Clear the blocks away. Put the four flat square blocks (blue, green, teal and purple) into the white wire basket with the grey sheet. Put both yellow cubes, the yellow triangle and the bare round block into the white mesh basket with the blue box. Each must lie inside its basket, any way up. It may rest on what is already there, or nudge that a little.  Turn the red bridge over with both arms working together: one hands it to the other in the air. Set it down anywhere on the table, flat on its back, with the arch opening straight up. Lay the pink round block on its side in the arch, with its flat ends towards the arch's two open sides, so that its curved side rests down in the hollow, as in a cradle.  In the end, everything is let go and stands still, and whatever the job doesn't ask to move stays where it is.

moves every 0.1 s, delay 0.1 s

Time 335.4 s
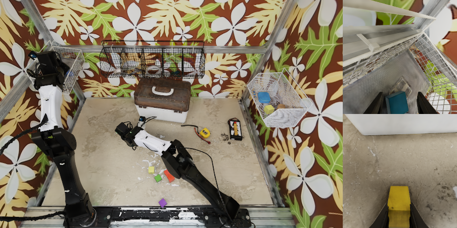C552 R461721387518575564597499474028 L358634437456535583569454556043

R501502499
R501502499
R501502499
R501502499
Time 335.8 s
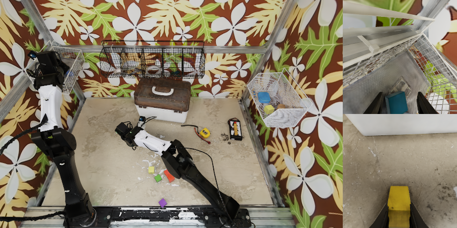C552 R461721387517575564597500474028 L358634437456534583569454556043

R501502499
R501502499
R502502499
R501502499
R501502499
R501501499
hold
R501494498 L500487500503501502500
R501487498501501501490 L501474499506502505500
R503475498502502503490 L501457497510502509500
R504464498504503505490 L502449496512502511500
R509449499505504506490 L503440493515502513500
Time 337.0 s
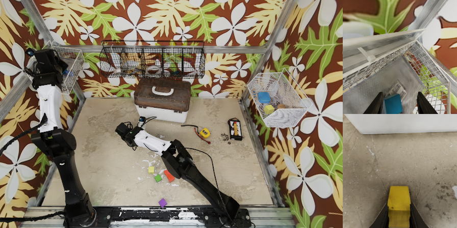C552 R462721387518575563597498474028 L358629437456530585571454553043

R512438501507505508490 L504430489517502515500
R520434502507505508490 L508431482515503516500
R528437502507506507490 L513435477511503517500
R534447504506506505490 L526457481503507514500
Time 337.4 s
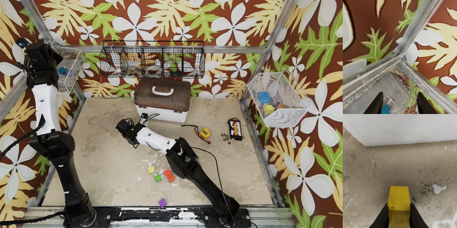C552 R466709384517575564596502472028 L360611433455513588577456546043

R536455506505506504490 L536476487498510512500
R529466505505505503490 L535496496494510508500
R526468504504504503490 L540510501490512507500
R525468504504504503490 L540515500488513507500
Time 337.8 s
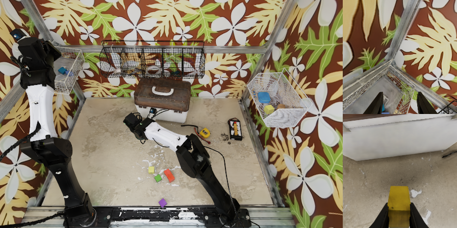C552 R477700385520574564594503467028 L369599426461507592584463539043

R526467503504503502490 L540520497486514506500
R529464504504503502490 L542518489486515506500
R531464503504503502490 L542516483486515507500
R528466503504503502490 L538516481487515507500
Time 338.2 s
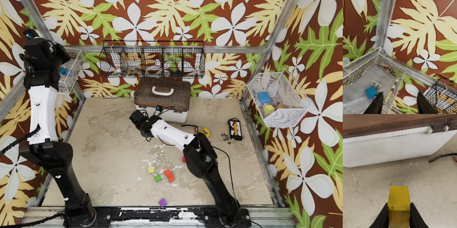C552 R486695385522574564593503464028 L381603423472516595591471531043

R528467502504503502490 L534517477488515507500
R528469501503502501490 L531521474487515507500
R528470500503502501490 L529523474487514507500
R528470500503502501490 L529522473487515507500
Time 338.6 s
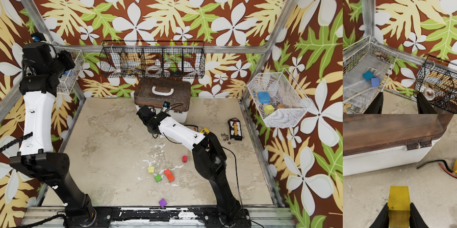C552 R495688385524573564592504461028 L390605413483525595595480522043

R528471500502502501490 L529524472487515507500
R529472499 L529528470487515507500
R521477499 L523525480489512506500
R521478498501501501490 L523526481490512505514
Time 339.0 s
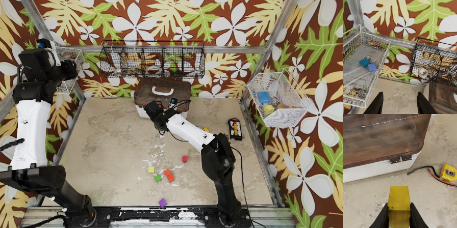C552 R504682385526572564591504458028 L398608401494533594599487511043

R521478498501501501490 L524527480490512505514
R525477497 L527534475488513506508
R522479497501501501490 L522526481490510505500
R521477497501501501490 L522525481491510505500
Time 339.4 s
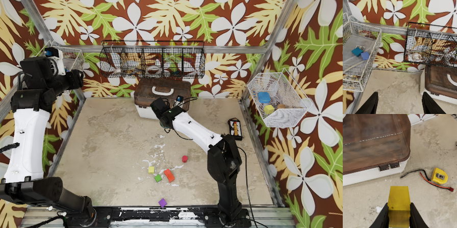C552 R511678385528572563590503457028 L405613392501540591600492502057

R521477497501501501490 L523529481491510504500
R525477496 L527537477489511505500
R522480497500501501490 L522530484491509504500
R522479497501501501490 L521527484492508504500
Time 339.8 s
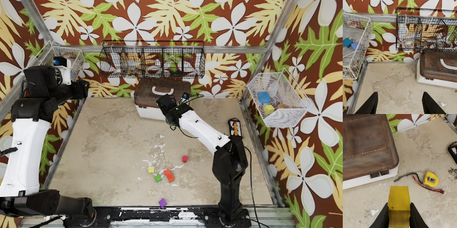C552 R518674385530572563589502455028 L412618383508546588600496494058

R521479497501501501490 L522530483492508504500
R524477497 L526538479490509505500
R520479497 L518531485491506504500
R521479497501501501490 L516529485492505505500
